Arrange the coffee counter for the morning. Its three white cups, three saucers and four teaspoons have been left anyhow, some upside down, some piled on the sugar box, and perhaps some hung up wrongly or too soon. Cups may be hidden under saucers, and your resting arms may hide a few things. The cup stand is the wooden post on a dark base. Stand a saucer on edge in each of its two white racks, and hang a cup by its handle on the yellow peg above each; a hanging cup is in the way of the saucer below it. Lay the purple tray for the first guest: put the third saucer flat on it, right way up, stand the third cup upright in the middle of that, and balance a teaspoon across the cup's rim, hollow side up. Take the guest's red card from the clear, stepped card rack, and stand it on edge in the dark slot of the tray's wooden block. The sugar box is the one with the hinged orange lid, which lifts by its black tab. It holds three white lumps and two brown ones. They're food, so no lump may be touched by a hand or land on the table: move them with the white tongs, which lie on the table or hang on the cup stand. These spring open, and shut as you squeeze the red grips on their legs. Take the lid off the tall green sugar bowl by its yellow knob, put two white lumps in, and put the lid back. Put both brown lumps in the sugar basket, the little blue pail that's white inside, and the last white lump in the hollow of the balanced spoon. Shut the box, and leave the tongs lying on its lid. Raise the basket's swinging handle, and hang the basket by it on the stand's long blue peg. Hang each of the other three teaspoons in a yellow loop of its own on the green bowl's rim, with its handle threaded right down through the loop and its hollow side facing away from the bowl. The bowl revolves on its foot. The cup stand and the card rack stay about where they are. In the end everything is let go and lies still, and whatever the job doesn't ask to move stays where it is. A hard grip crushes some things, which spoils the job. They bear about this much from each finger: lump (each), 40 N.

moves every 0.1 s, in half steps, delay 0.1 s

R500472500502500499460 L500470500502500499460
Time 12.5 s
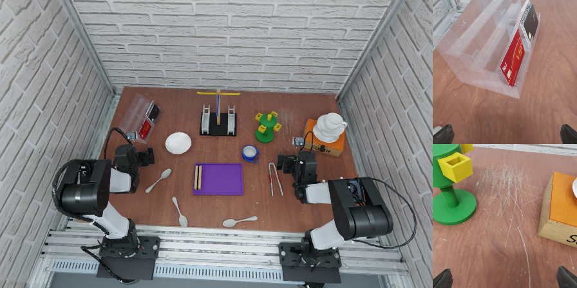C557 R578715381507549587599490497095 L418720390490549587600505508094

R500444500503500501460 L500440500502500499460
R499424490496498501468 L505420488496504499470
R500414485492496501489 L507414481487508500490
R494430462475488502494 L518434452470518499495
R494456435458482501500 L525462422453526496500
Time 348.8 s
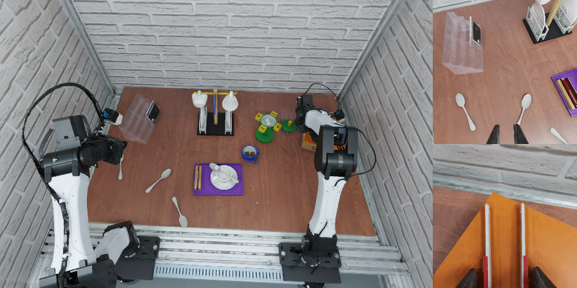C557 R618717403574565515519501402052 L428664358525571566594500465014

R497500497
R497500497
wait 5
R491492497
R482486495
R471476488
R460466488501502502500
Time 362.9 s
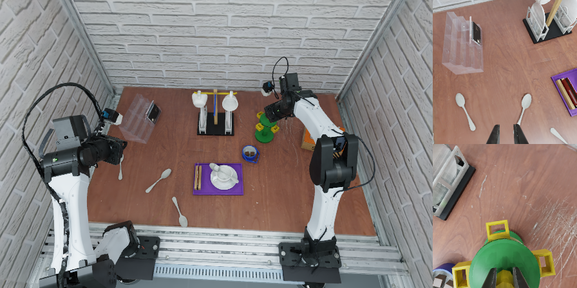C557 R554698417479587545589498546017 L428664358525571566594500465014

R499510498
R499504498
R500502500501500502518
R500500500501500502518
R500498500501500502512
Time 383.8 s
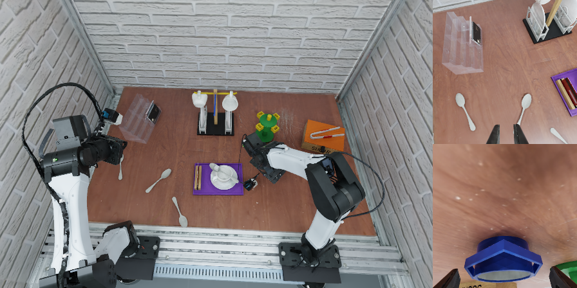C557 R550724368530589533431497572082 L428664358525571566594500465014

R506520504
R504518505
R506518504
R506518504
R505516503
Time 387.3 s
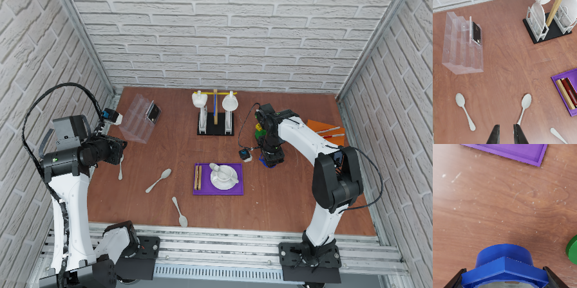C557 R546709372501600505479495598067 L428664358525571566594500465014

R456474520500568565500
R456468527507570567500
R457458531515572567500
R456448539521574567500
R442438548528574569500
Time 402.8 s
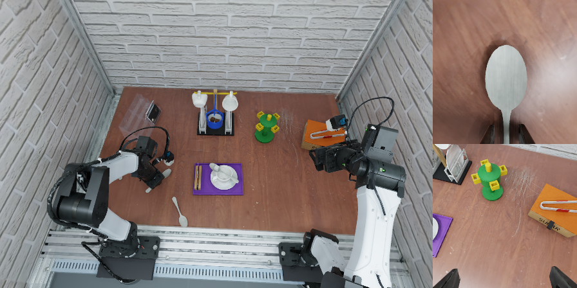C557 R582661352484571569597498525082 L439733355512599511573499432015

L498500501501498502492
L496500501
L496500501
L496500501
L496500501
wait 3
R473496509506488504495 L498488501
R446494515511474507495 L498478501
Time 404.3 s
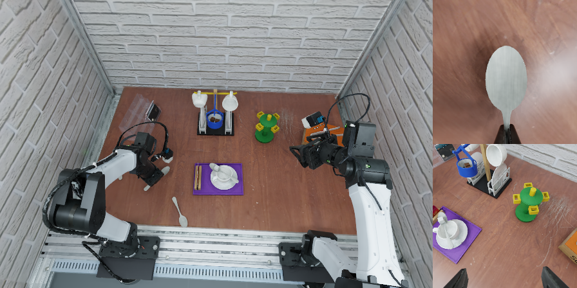C557 R562660359455560566582499557066 L439725355510599511574500432004

R336444538549410522490 L574406529525530460496
R342450530547412523490 L609402538538544442497
R344454523545412521490 L633390554549554432496
R346458518541412523492 L644374563559560422497
R349452515539412523500 L648360568566564418496
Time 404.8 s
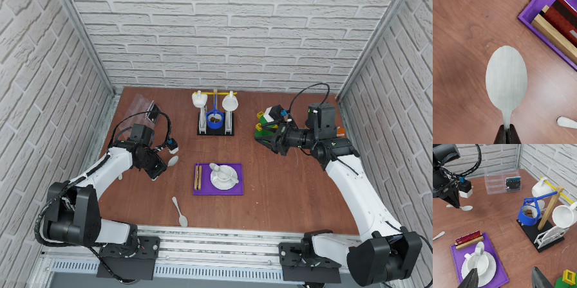C557 R530658368419542541542493591048 L451712360535591521561495421004

R358442516541416524500 L637348559568562417496
R366440516543422524500 L625338548567562420496
R392448512534438521500 L612318535572566418496
R416458508524454515500 L603302528577570419496
R453466498514470510500 L589306522574564422497
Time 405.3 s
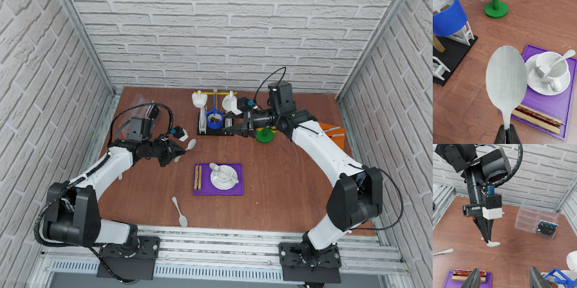C557 R503655376404529507500478598045 L472694369576558528533503406004

R478472490507480508500 L576314515567560426497
R492480482500488506500 L559354508551546442497
R494484483497490505500 L545386504538538456497
R495486485497492503500 L530414497528528470497
R495486485497492503500 L519432494521520481497
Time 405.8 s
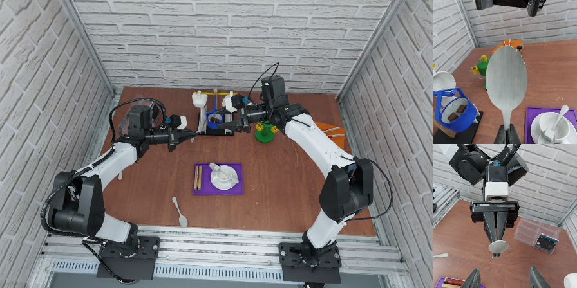C557 R499653377403526501494472596045 L483675374596522519515519403004

R496488487497494503500 L512442492518514486497
R497490490 L510450491516512491496
R498496494 L508456491514512491497
L508460491513512494497
L506464494513510494497
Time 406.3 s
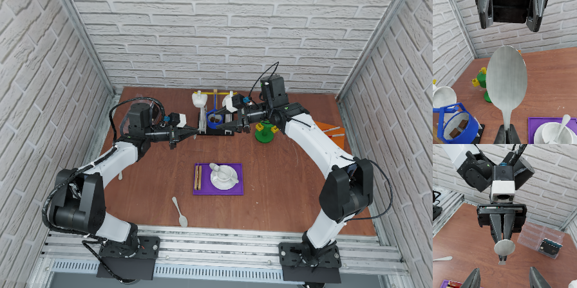C557 R498651375403524498491473596045 L485671374597517516512523403004

L503476495509506495497
L501490496
hold
hold
hold
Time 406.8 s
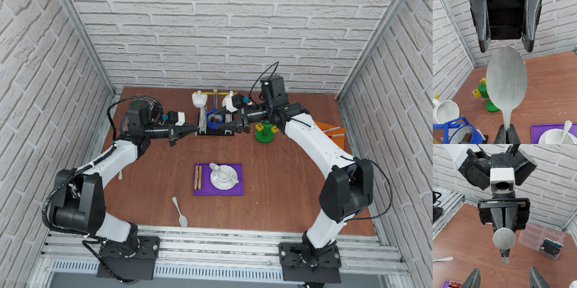C557 R498651375403524498491474596045 L485667374598513513509528404004

hold
R479504500
R462508500504500501500
R463508502
R465514509504504501500
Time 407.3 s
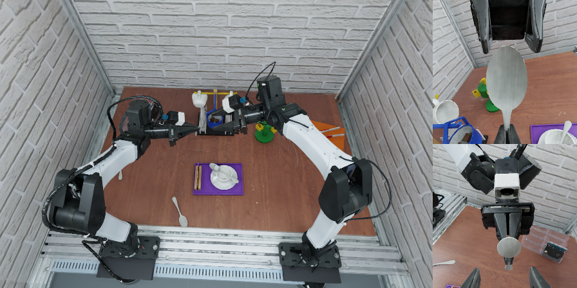C557 R495650373403523495489474596045 L485667374598513512509527404004

R470522518502508499500
R473526519502508499500
R475530519501506497500
R478532517499508498500 L500504500
R480532517499508496500 L500504500
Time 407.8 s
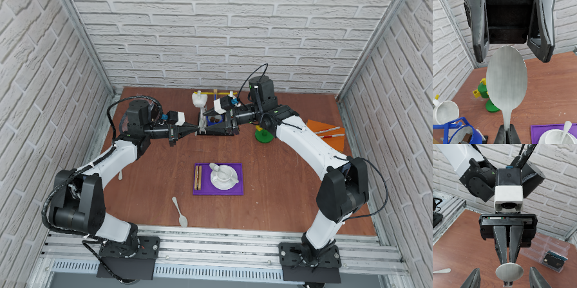C557 R489650372403522495489472595045 L485667374598513513509528404004

R484528516501508497500 L499504503
R486528515501506497500
R485528518501506497500
R485530518499506496500
R488528516499506496500
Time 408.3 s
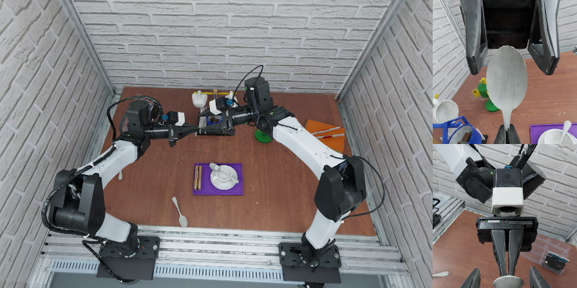C557 R486651372403522495489472595045 L485667374598513513509527404004

R494522514501506497500
R499516515501506497500
R499516515504506499500
R499516515504506499500
R499516515503506497500
R500518513501506497500
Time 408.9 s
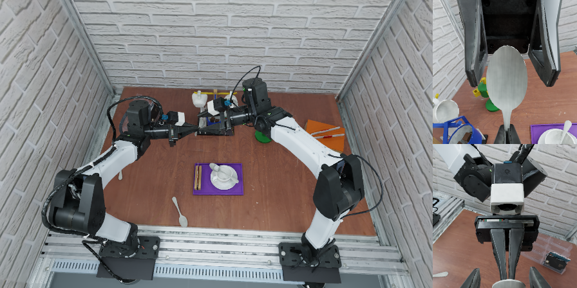C557 R485652373403522496489472595045 L485667374598513513509527404004

R499516509
R499514504499502498480
R501508502500500500480
R500504500500500500488
hold
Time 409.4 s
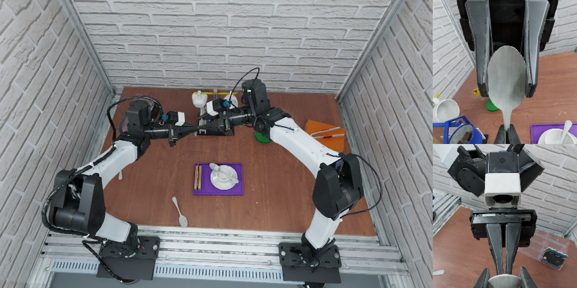C557 R485654374403523498491472596028 L485667374598513513509527404004

hold
hold
R502500499500500500490
hold
hold
hold
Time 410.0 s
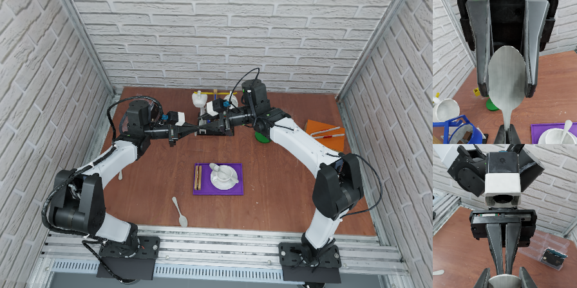C557 R485654374403523498491472595028 L485667374598513513509527404004

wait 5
L501500497500500500514
L501500497498500501514
L491500497498500501511
R500496500 L482498495
R500494500 L473496494
R500494500 L467494494
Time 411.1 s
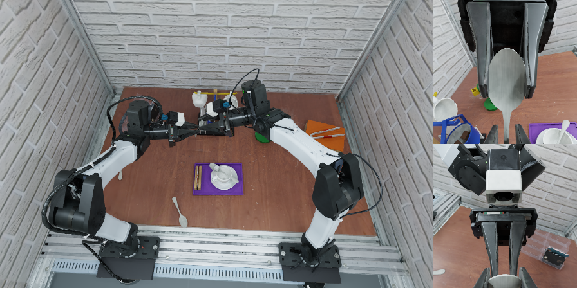C557 R485655374403524498491472596028 L484668373598514513509525404017

R500494500 L457490491
R500494500 L456486489
R500494500 L460484488
R500494500 L469482487504504501500
R500494500 L475482487506504500500
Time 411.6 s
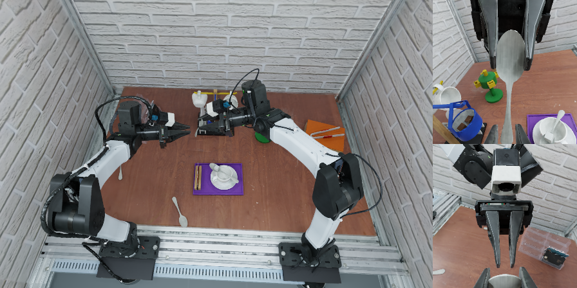C557 R485655374403524498491472596028 L477668373598514514510524403017

R500494500 L477480488506504500500
R500494500 L477484488506502500500
R500494500 L478482490
R500494500 L478482490
R500494500 L482480491
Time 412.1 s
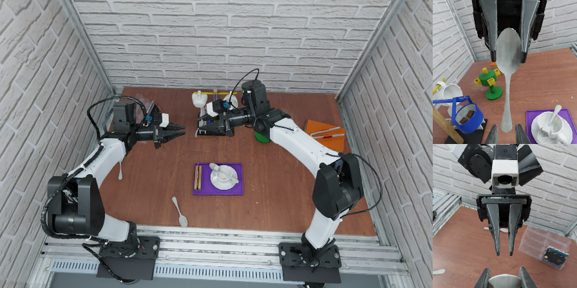C557 R485655374403524498491472596028 L473668372598515513509524403017

R500494500 L489482491
R500494500 L493484492
R500494500 L496484493
R500496500 L494484496
L494482496
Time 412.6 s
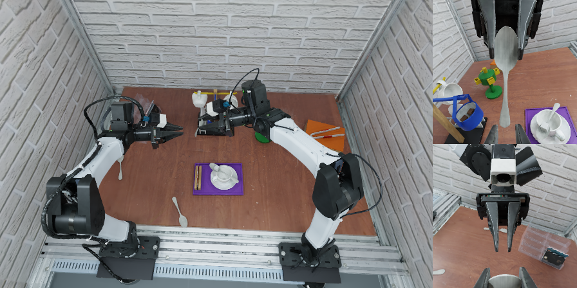C557 R485654374403523498491472596028 L471668372598515513509525404017

L497484497
L499490496
L499496498
hold
hold
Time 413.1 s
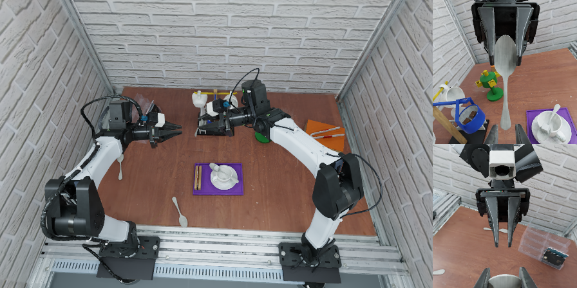C557 R485654374403523498491472596028 L471666371598514513508527404017

hold
R521504520495512497490 L480500496491484505500
R545508542491524497490 L459498490482468510500
R580516577481546493490 L426510480461440521500
R609526604474562492490 L403532472438416528500
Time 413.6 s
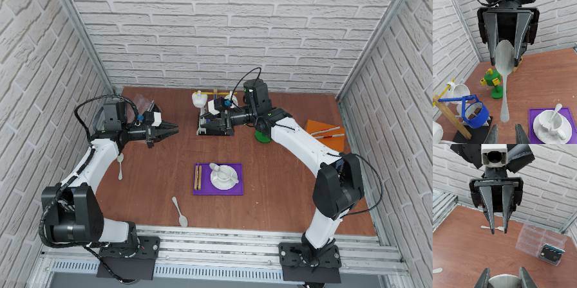C557 R488654378403524503496473596028 L467662370597516520516527405017

R623536616467574490490 L385558468418400533500
R627542619465578488490 L373578465408390534500
R627546615465576488490 L368578463409390531500
R629548612465576490490 L364562462417392531500
R630546609465574490490 L369534464434400530500
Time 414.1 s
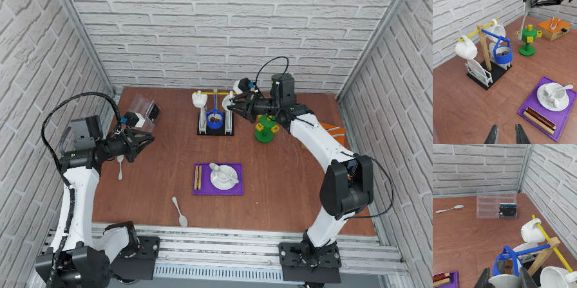C557 R513659400415534540538487592028 L447663362567545558565502424017

R627542615468574491490 L376520466445406530500
R618542611470568493490 L404514476459428524500
R609552604470564493490 L427506488472446517500
R591552586475552495490 L450512495481466512500
R574546575480542496490 L465512501488476508500
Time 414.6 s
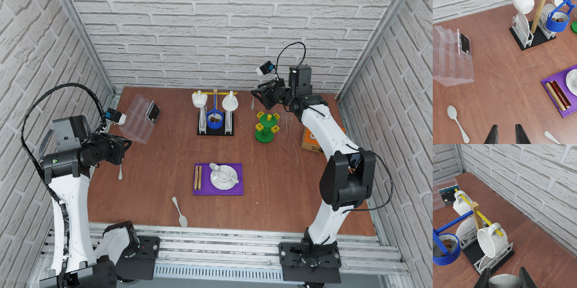C557 R535662418438545564570495572028 L432662358534566567590498456017

R550552551487528498490 L476512504492484507500
R532560534489518499490 L479510507496488506500
R516554518492510501490 L482508508497490505500
R509546514494506502490 L484506509497492505500
R509540514496506501490 L486504509499492504500
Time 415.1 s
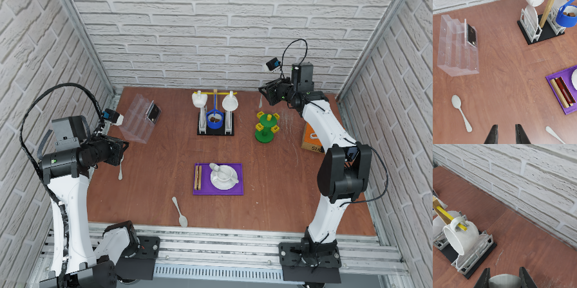C557 R544667426450551570580497559028 L429662356527570566593499463017

R507538515 L490502507499494504500
R508538512 L494500508
R506538513 L498498507
R506532511 L500496506
R505518509 L501496504
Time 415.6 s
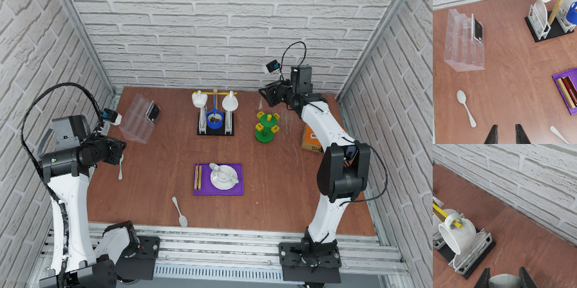C557 R544671426451552570581498558028 L427663357523572566594500467017

R503504503 L503496501
R500494500 L503496501
R499494498
R499494498
R499496498
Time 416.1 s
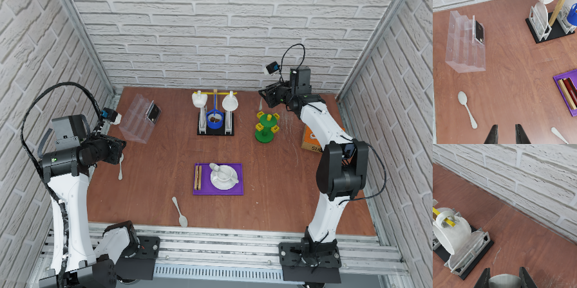C557 R545673428452552571582499557028 L427663357523571566594500467017

R499496498
R499496498
R499496498
R499496498
R499496498
R503504497
R505510496
R507514496499502498490
R505514496
R504508499
R503506501
R501502502506500500490
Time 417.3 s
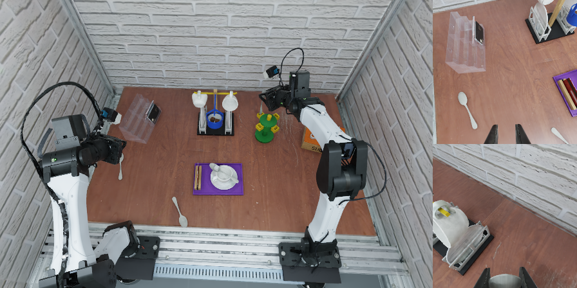C557 R546678427452554570582500557028 L427663358523571567594501467017

R501496504506500500490
R501492502
R501490502
R501490502
R501492502
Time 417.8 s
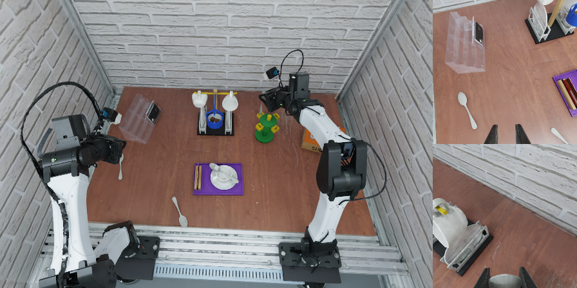C557 R546678427452553570582499557028 L427663358523571567594500467017

R502492499
R502494499
R502494499
R502494499
R499492498
R499494498
R499494498
R499494498
R499494498
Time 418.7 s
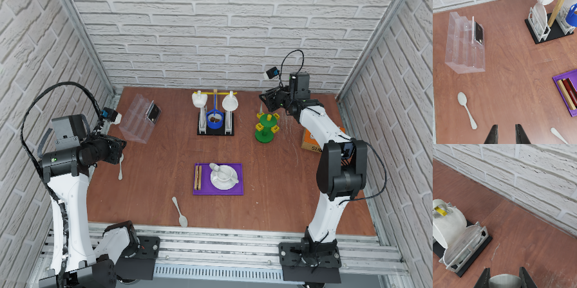C557 R546678427452552571583499556028 L427663358523571567594500467017

R499496498
hold
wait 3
R501508502
R501516502
R501522502
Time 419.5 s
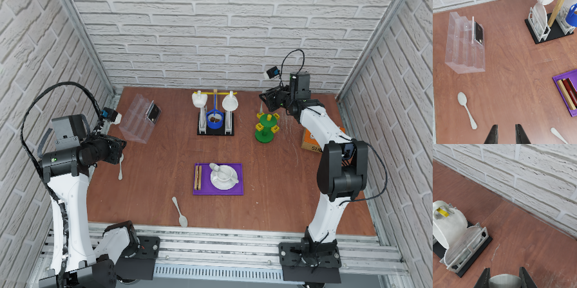C557 R546678427452552571583498556028 L427663358523571567594500467017

R501524502
R501528504
R501532504
R501540504
R501544504
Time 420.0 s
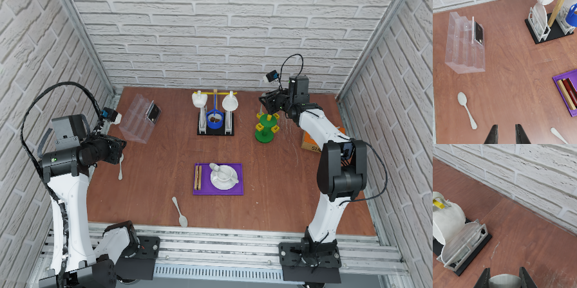C557 R546682426453552571583498556028 L427663358523571567594500467017

R501548504
R501550504
R502542506
R502542506
R502544508
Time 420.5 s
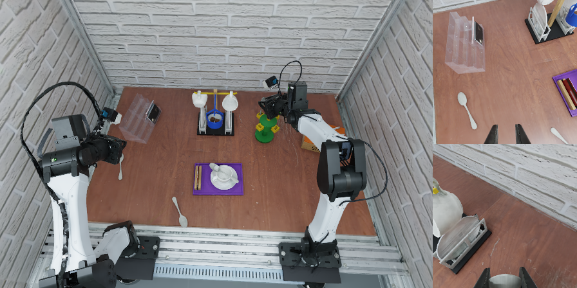C557 R547686425453551572583497556028 L427663358523571567594500467017

R502550506
R502548506
R502550506
R500552506493498498490
R500558506493498498490
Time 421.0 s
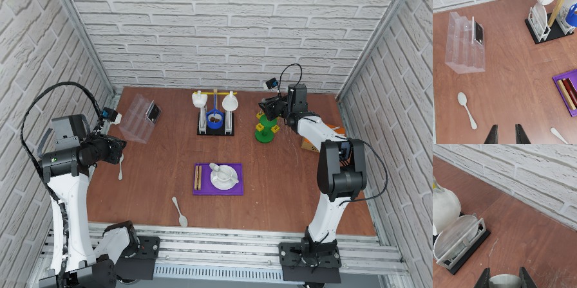C557 R547688425453550573583497556028 L427663358523571567594500467017

R500558506493498498490
R499554504492498501490
R499546504492498501490
R499540504494500500490
R499540504492500501490
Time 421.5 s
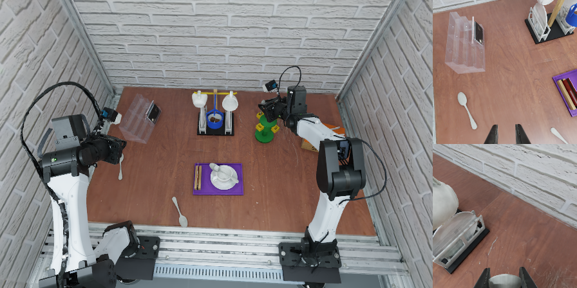C557 R547690425453550573583496556028 L427663358523571567594500467017

R499542504492498501490
R499536503492498501490
R500524500
R498504501
R497496499501498502514
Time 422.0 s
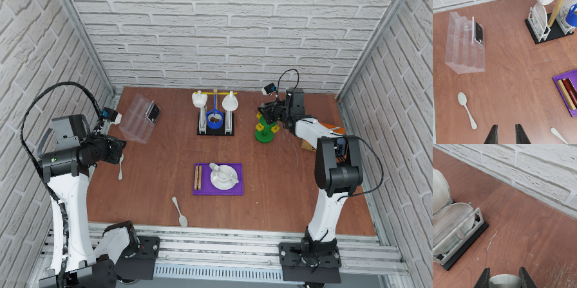C557 R547696426453552571583498556028 L427663358523571567594500467017

R497496499500498500514
R498496501500500500511
R500496500
hold
hold
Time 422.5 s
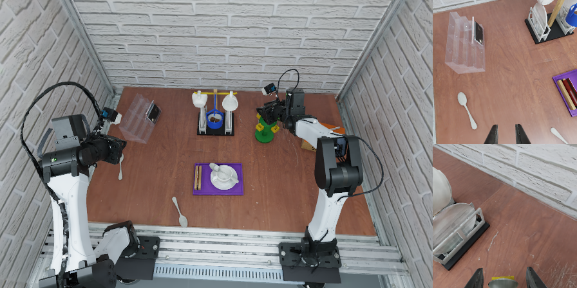C557 R547696426452552571582498557040 L427663358523571567594500467017

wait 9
R500496500
R501496502
R501494502
R499494503
R504490494 L487528506496494499506
R510484484 L474554510489486499506
R519478469 L447598525483472499500
R528472455500498500500 L422628540478458503500
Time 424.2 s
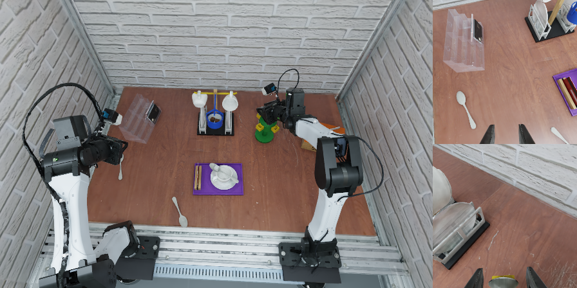C557 R547695425453553571582498557040 L427666358523572565595499467022

R541470424494500500500 L403640550477448507500
R548472401487502500500 L394636557482444510500
R554472367479508499500 L394634555482444510500
R559470351475514495500 L394632549482444510500
R557472339473518496500 L404632541482448508500
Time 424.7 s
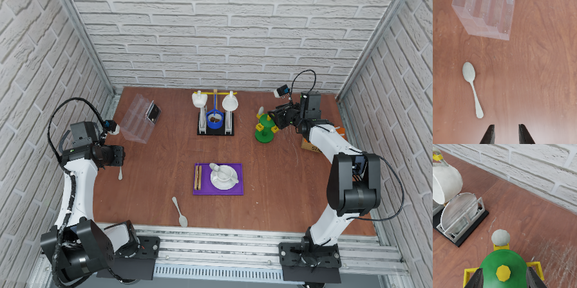C557 R557685411457555572585498553040 L413695365508585552600495493022

R559480336469520495500 L411634531479450507500
R559490336467522494500 L430612516479460507500
R559498336463522495500 L446592507480470504500
R558504334463520495500 L464554499489480506500
R557504332461520496500 L473530494495484504500
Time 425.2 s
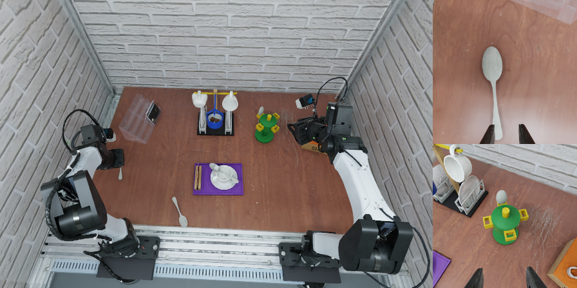C557 R569669382469561573591498541040 L402717371498593538599496514022

R553500344465518495500 L480512492499488504500
R546488355470516497500 L484512488497490503500
R540474395482514495500 L487514485497490503500
R532472424491512497500 L486514483495490504500
R512494458492504501500 L489514485495492504500
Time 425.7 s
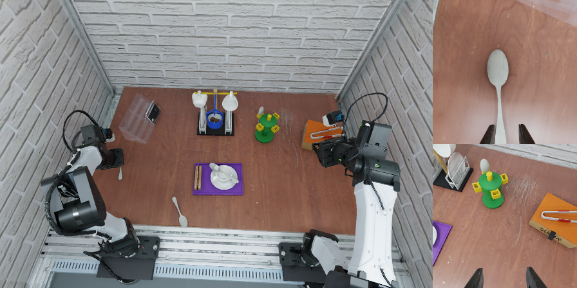C557 R582660356484568572597496526040 L401719372496592538599497517022

R500512479491500505500 L494510487496494501500
R491518490490496507500 L496504495
R492516496492496507500 L499502496
R493512498494496506500
R494510500496496506500
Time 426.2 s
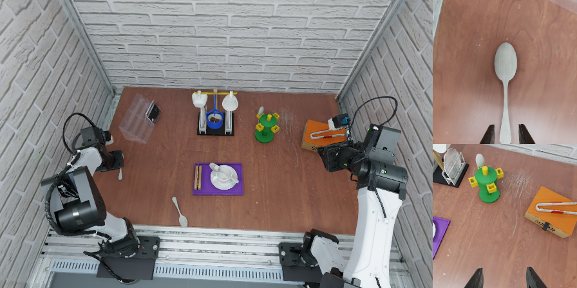C557 R583659352486570571597496523040 L399720370494593536598498520022

R494508502497496505500
R496506501
R498506501
R498504501
R500504500
